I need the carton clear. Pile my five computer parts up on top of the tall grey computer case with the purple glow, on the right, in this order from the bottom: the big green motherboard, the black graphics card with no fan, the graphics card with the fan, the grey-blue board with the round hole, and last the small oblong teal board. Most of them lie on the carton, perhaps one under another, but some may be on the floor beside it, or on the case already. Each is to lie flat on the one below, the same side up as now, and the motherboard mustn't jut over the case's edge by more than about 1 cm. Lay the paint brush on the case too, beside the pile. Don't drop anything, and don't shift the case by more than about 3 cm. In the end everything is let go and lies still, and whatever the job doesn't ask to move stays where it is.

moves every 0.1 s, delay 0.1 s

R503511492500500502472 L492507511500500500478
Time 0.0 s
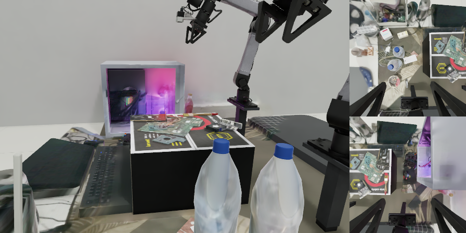C516 R516495548452587492484500599092 L546496373454588493484499599092

R506522485499500504472 L484515521500500500478
R509528479499501506485 L478521529500500500488
R504513484499502509500 L482513518499497501500
R499509485499503512500 L480510516499495503500
R497513485499504512500 L477512518499495503500
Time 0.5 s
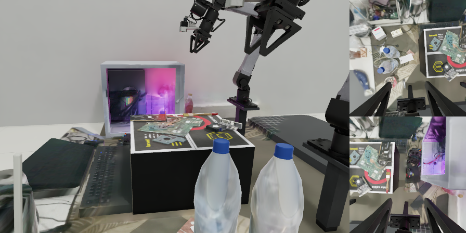C516 R520506541452587490482501598065 L541503383456590496489499599070

R501522480499503511500 L473519525499496501500
R499512486499503510500 L477515517499496501500
R497510486499505512500 L476515516499495502500
R496512485498505513500 L476516518499495502500
R500521480498504512500 L473520526499496502500
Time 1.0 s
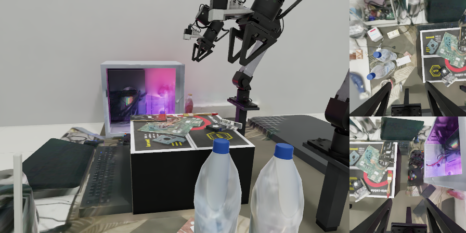C516 R524517533447584489480500598065 L533509394457590496490500600070

R498512487498505511500 L478516519500496502500
R495510487498506512500 L477516518500495502500
R495511485497506513500 L476515519499495503500
R499519481497505512500 L472519526499496502500
R497511487497505511500 L478517520499496501500
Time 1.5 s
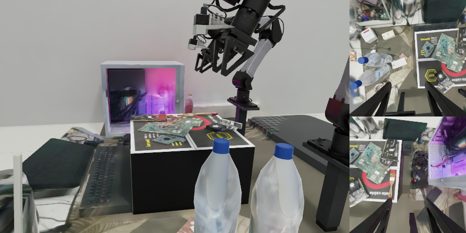C516 R528529526442581489479499598065 L525517405457590497491500600070

R496509487497506512500 L478517518499496502500
R496510484496507513500 L476515520499496502500
R500518480496506513500 L473519527499497502500
R497511486496506511500 L477515521499497502500
R495509487496507512500 L475510521500496504500
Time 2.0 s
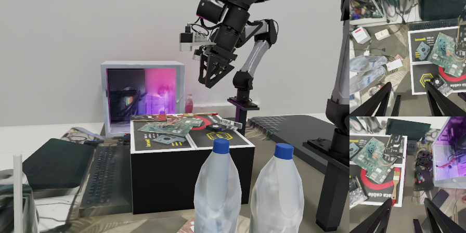C516 R531540518437577488478498598065 L519527415462592496492501600070

R494510484495507513500 L472506522500496505500
R499519479496506512500 L468509528500497505500
R497514485496506510500 L473508523500497504500
R495511485495507511500 L475509523500497504500
R496513483494507512500 L473508524500496504500
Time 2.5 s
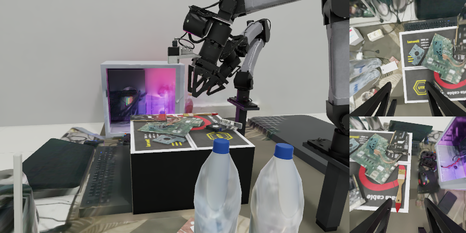C516 R533549512432572488480497598065 L511534424462592496491501600070

R499519478494506513500 L468511529500497505500
R498513484495506511500 L475509523500497504500
R493499491494506510500 L476511522499497503500
R489488495493506509500 L474510524500497503500
R491489498495505507500 L469512530500498504500
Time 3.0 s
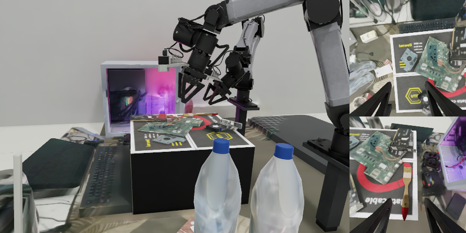C516 R534556506427567487481498598065 L503540434461592496491500600070

R494492501497504505500 L478512523499498502500
R496494502499504504500 L479513523499498502500
R496495503499504504500 L476513524499497502500
R497496502499503503500 L473515528499497502500
R498497501 L481515522498498501500
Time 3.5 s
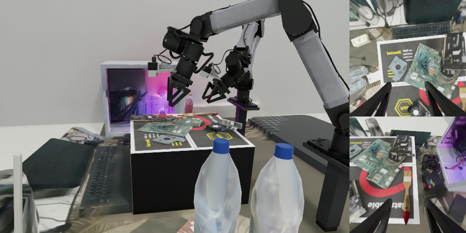C516 R533555506424564488485500599065 L493546445459591498492499600070

L487515517498498500500
L490511512497497499500
L488509512498497500500
L492511510497498499500
L497512507496498498500
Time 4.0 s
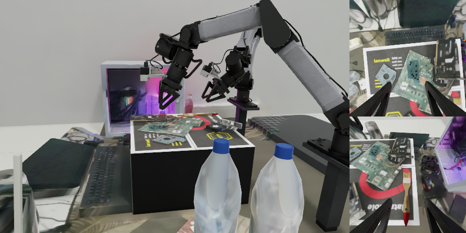C516 R533554506423563489485500599065 L487550453458591499492497600070

L498510505496498498500
L497509504497498498500
L498508503497498498500
L498509503497498498500
L499510504497498498500
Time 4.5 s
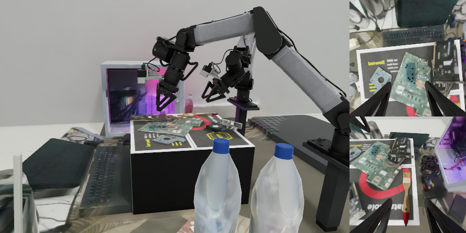C516 R533554506423563489485500599065 L485552456458591499493498600070

L501509502497498498500
L502507500497498498500
L503506499497498498500
L502505499497498499500
L502505498497498498500
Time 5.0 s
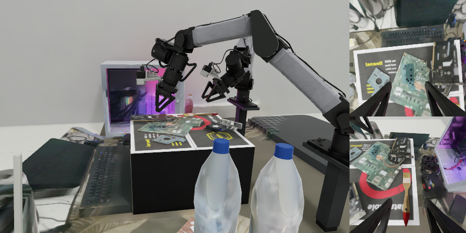C516 R533554506423563489485500599065 L484553457459591499493498600070

L503506498497498498500
L503505498497498499500
L503504498497499499500
L502502498
L501502499
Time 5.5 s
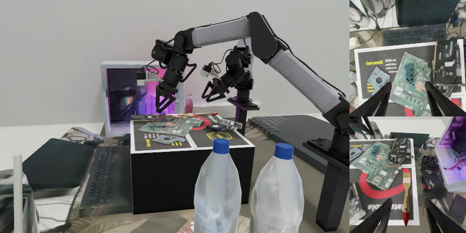C516 R533554506423563489485500599065 L485554456460592496491501600070

hold
hold
L499499500
L498498500
L499498501
L499499501
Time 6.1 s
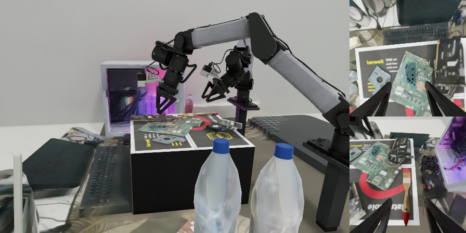C516 R533554506423563489485500599065 L485555456460592495491501600070

hold
hold
R503513498500500500485 L500513501501499500495
R504523496500501500485 L501523501500498500495
R504528495500502500492 L502531502
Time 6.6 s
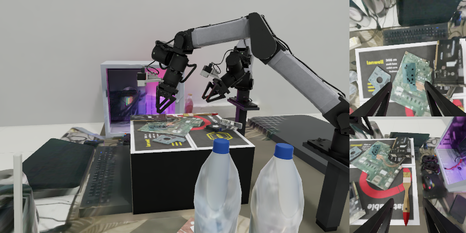C516 R534558506424564488484499599051 L485557456461592495490502600066

R500524496499503502500 L501530502501498501500
R496515495497504504500 L498525504501498502500
R494510496496504504500 L496520504502498502500
R493505497496504504500 L495514504502499503500
R494504498497503504500 L497514503
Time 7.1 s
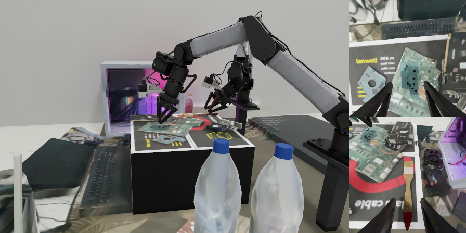C516 R536567505426566489484498599051 L486565456461592494488502599066

R494505499498503504500 L499516501
R495505501499503503500 L499513502
R495505501499503503500 L499514501
R495505501499503503500 L499514501
R496506502500503503500 L500515501
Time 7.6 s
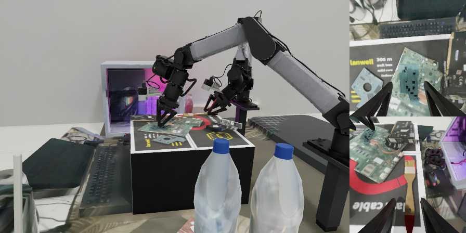C516 R535569505425565488484500599051 L485567456460592495488501599066

R496504502500503503500 L500513501
R496501501500503503500 L500511501
R496499501500503503500 L500508501
R496499502500503502500 L501507501
R496499503500503502500 L501507501
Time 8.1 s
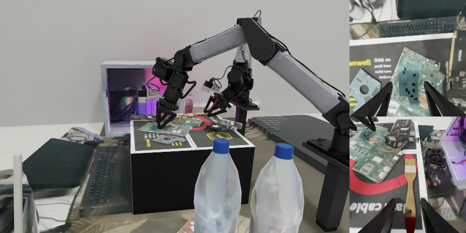C516 R535570504425565488484500599051 L485569456460592495489501599065

R496500503500503502500 L501507500
R496500503501503502500 L501506500
R497500503 L500503501
R498499501
R499498500
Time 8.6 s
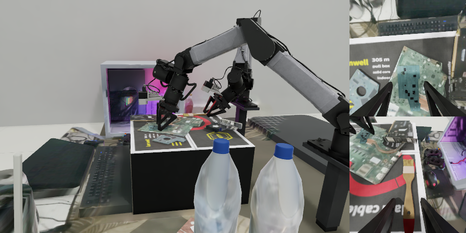C516 R535570505423563490486499599051 L485570457460591495488501599065

hold
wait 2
R500501499 L500503499
R500503499 L500505499
R500502499 L500505499
R500501498 L501505499
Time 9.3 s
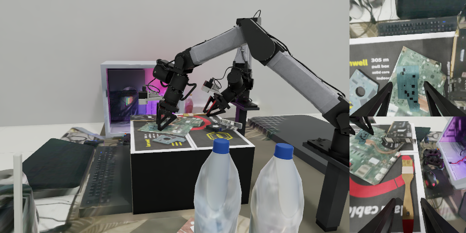C516 R534571505423563491487499599051 L485571457460591495488500599065

R500501498499499500460 L501505499499500499460
R500501499499499500460 L501505499499500499460
R500500499499499500469 L501505497499500499460
R500501500500499499483 L501505497499500499460
R501502500500499499483 L502504497499500499460
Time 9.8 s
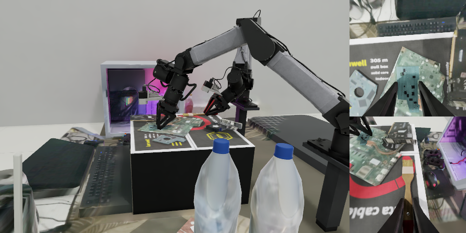C516 R534571505423563490487500599018 L485571457459591495488500599044

R501502500500499499483 L501504497499500499460
R502502500 L501504497
R502502500 L502504497
R502502500 L502504497
L502504498
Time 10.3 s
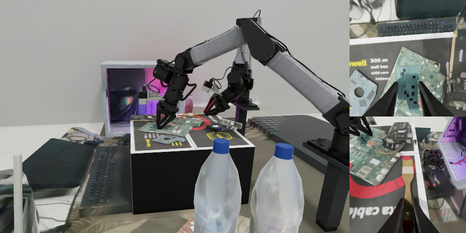C516 R534571505423563490487500599018 L485571457459591495488500599044

L502504498
L502504498
L502504498
L502504498
R500489501 L501493497
R500478501 L501482497
R500468500 L502471498
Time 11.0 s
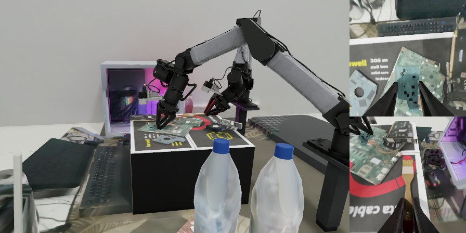C516 R535569505423563489486501599018 L485571457459591495488500599044

R499463499 L501459499
R492465508503501499490 L501455503501502501490
R485469519505502499490 L504456506501503501490
R479470527505503499490 L508458507501505501490
R485478519505501499490 L506460508502505502490
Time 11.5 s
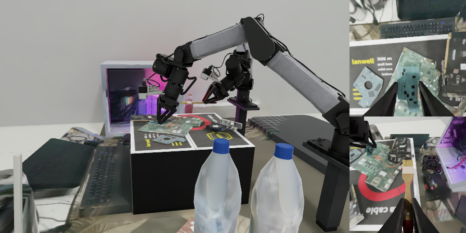C516 R530556509422561490490503599018 L487565456463592493489503599044

R485475515504500499490 L507455512503506504490
R482472515503499499490 L507448515504508505490
R476465519501501500490 L508442516504509505490
R482470512 L506443514504508505490
R484471510501498500490 L508442515505508506490
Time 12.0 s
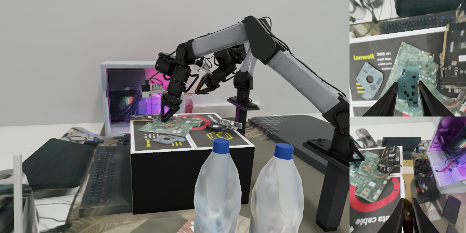C516 R522547517421562495494501600018 L490563459463593493493505600044

R482470513501498500490 L510442518506509506490
R476463519500501501490 L513441520506510506490
R482467511 L512448517506509505490
R483467510 L515455517505509504490
R482467512500498501490 L518460517505510503490
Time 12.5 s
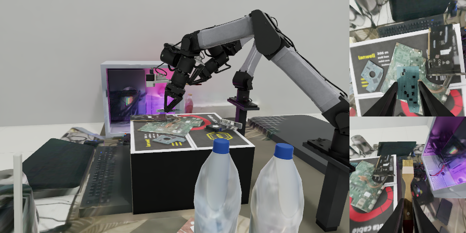C516 R516539523422563497496499600018 L493556463460592496499503600044

R476460519499500502490 L521460520505511503490
R481466511 L516458519506509504490
R482469510499499501490 L514456521507509505490
R481472512 L514457521507509505490
R476466518500500501490 L517459522507510505490
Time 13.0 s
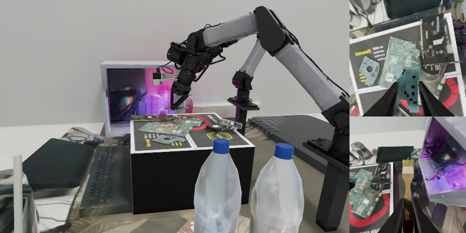C516 R508529531422562500499499600018 L499555467462592498506505600044

R481470512 L513460520507509505490
R481471511499499502490 L513460522508509506490
R478471513 L512460523508509506490
R472465519499501501490 L515460525508510506490
R479470513 L511459523509508506490
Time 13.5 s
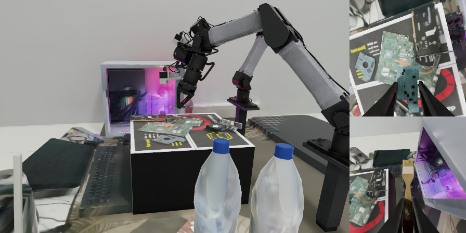C516 R499520539421561504504499600018 L505555472462593500512505599044

R480471511499499502490 L512460523509508506490
R478473514499499502490 L512461523509509506490
R471468520499501502490 L515462524509509506490
R477473514 L512461522509508506490
R477474513 L512461523509509506490
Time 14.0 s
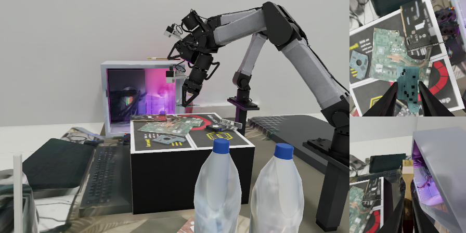C516 R489511547421560506507499600018 L511555477462593502518505598044

R475475515499499502490 L512461524509509506490
R468472521499501503490 L515463525509510506490
R475476515499501503490 L512463523509508505490
R475479514 L512464523509509505490
R471480516499500502490 L512464524510509506490
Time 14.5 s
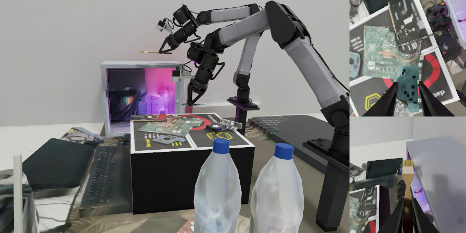C516 R480506553420560508509499600018 L516555482462592505524504597044

R464479521499501503490 L515465525510509505490
R473483516499501503490 L512464523510508505490
R473488514 L512464524510509505490
R469489515499501503490 L512466524510509505490
R460489520499502504490 L515468525509510505490
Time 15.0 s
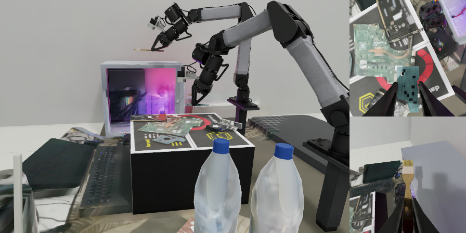C516 R468503561420560510512499599018 L521556486462592508530504595044

R470491516499501503490 L512466523510509505490
R469493515499501504490 L512467524510509505490
R466492515499501505490 L511468523510509505490
R458494519500501505490 L513470526510510505490
R466494515500501505490 L511468523510509505490
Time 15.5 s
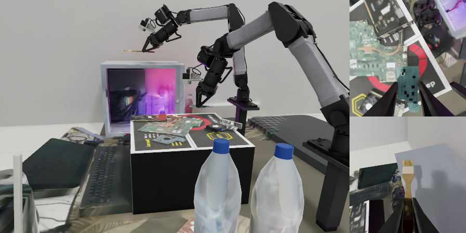C516 R456506567422561513516499599018 L526559491462592511536504593044

R466496516500501505490 L511471524510509505490
R463494516500501506490 L510473524511509505490
R458492519500502507490 L511475525511510505490
R460503519499502505490 L513479528510511504490
R465510518499502503490 L514481531511511504490
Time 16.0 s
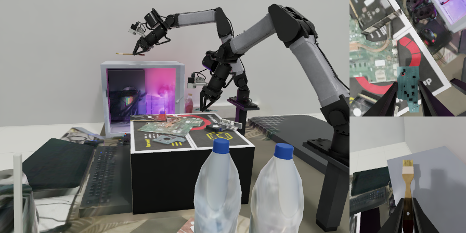C516 R444511573422561515518499598018 L531564494463592514542504591044

R475514512498501501490 L512487530510511504490
R484513508498500500490 L511494526508510502490
R491505504 L506490522507508502490
R493499503499500502490 L502494519506506501490
R493499503 L502500515504505500490
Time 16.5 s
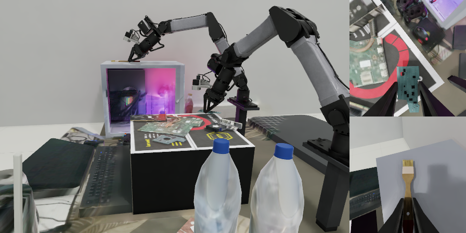C516 R439519576425564516519499598018 L535566499462590519548502588044

R493501503499500502490 L502504513502505499490
R493501503 L503500512503505499490
R493504503499500501490 L502496513503505499490
R493507503 L502492515504505500490
R494509503498500500490 L501493515504505500490
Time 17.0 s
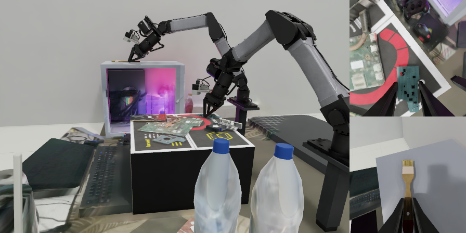C516 R439519576425564516519499598018 L535572498464592516548503588044

R494506503 L501494515504505500490
R494505503 L501496515504505499490
R494504503 L501498514503504499490
R494504503 L502498514503504499490
R494504503 L502498513503505499490
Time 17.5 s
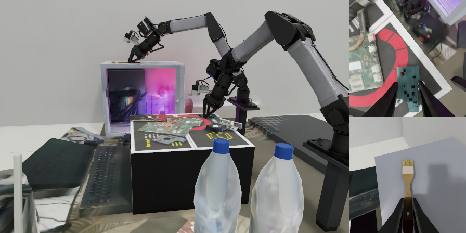C516 R439520576425565515519499598018 L534572499463591517548503588044

R494504503 L503498512502504498490
R495503502 L503498512502504498490
R497503501 L503498511502504498490
R499502501 L505498509502504498490
L505498508502504498490
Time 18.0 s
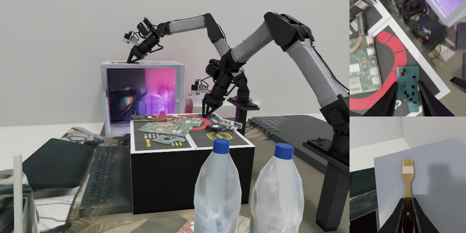C516 R438521576424564515519500598018 L534572500463591518548503588044

L504498507501504499490
L504498506501503499490
L503498504
L502498501
L501498500
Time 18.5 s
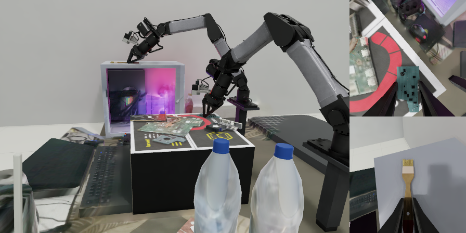C516 R438521576424564514519500598018 L535572502465591520551501586044

L500498500
L500498500
L500498500
L500498499
L499498499
L499498499
L499498499
L499498499
L499498499
L499498499
hold
L500498499
L500498499
R500499500 L499498499500500500526
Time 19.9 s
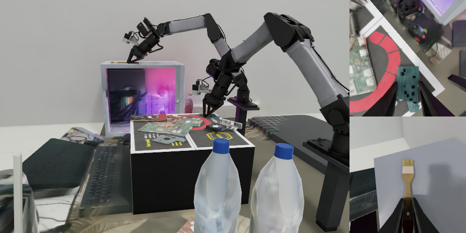C516 R438521576424564514519501598018 L535572502465592520552501586044

R500498500 L499498499500500500526
R500498500500500500514 L499498500500500500523
R501498499501500499507
R501498499501500499505
R502498499
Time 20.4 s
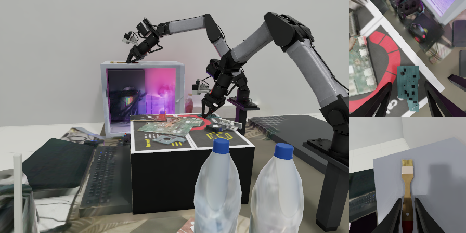C516 R437521577424564514520501598025 L535572502465592520552501586068

R503498498
R503498498 L499498501
R503498498
R503496498501499499518 L499487500
R503495498501499499518 L499475501
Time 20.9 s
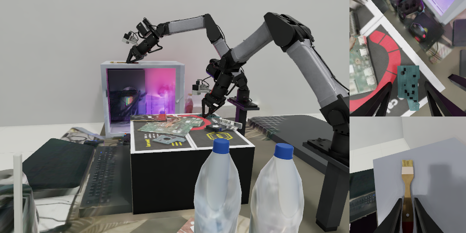C516 R437521577424564514520501598032 L536572502466592519552501586068

R502483498501499500510 L498465501
R501471498 L498456502
R500465498 L502459486502498501500
R500463498 L505462471503495502500
R501469498 L508466459503493502500
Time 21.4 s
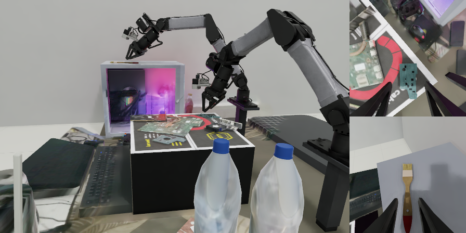C516 R437512577424564515520501598042 L537563500467592518552502586068

R501482498 L505476467502494501500
R505489484500498497540 L501481468502492502500
R509492469500497495540 L502485464502491501500
R510488459500497496531 L506484455502490501500
R507487463501497498511 L501481467503491503500
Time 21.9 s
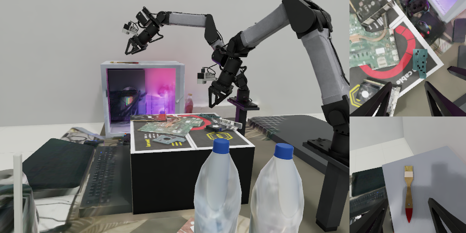C516 R439509572428568513518501598086 L541557486467593515548503588068

R509488462501498498506 L500478469504491504500
R511486465501499498500 L502481465503490503500
R512485462501500498500 L504483455502489502500
R509483469 L500484465502490503500
R509489468501499500500 L501483465502490503500
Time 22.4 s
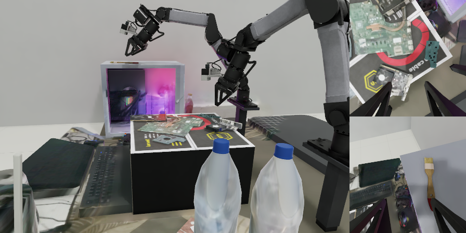C516 R442510556432573508512500599091 L543550473465593515541501591068

R511497469501500499500 L504486462501490502500
R512501464501500498500 L506486452500489502500
R511499470 L504487461500490502500
R512498469501499500500 L504486462501490502500
R512501471501499500500 L506488459500490502500
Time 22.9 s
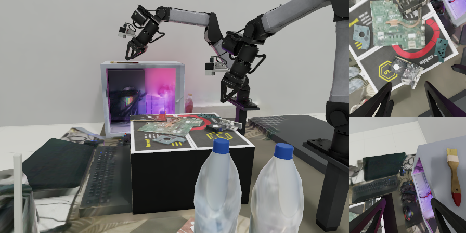C516 R445515543438578506508499600091 L545545462463592514535500594068

R513503467501499499500 L508489450499489501500
R509490473501500503500 L506490461499491502500
R508490471500500504500 L506490462500491502500
R510498472500500502500 L507492459499491501500
R511502468500499501500 L509491450498490501500
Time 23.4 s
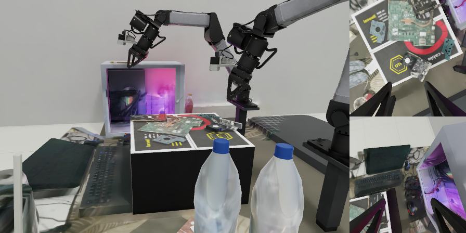C516 R449524531445583504505498600091 L547540448462592511527499596068

R507494474500500503500 L508491462499492501500
R505495472500499504500 L509492463499493501500
R506502472500500502500 L510494460498493500500
R507510468500499501500 L512494452498492499500
R504506473 L511494463498495500500
